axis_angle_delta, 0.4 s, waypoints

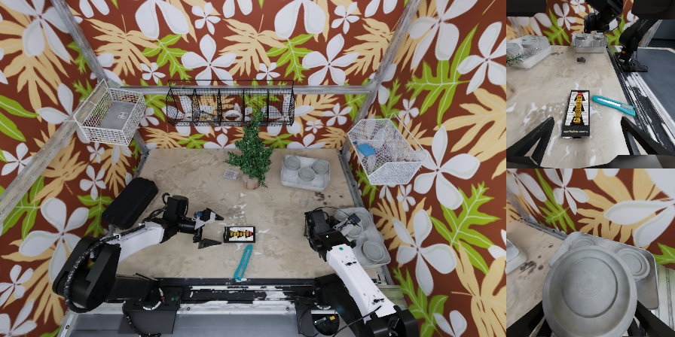R 197 -403 136, 39 -77 -51, -89 -45 0, 77. L 212 74 121, -1 -93 -36, -100 1 1, 91. Camera -119 -57 906, 63 0 -78, -1 -100 0

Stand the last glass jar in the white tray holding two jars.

right position: -0.3 -3.1 -2.6; rotation: -0.20 -0.03 -0.98 9.8; gripper: 6.0
left position: 0.2 0.2 0.4; rotation: 0.20 -0.46 0.87 0.6; gripper: 9.0
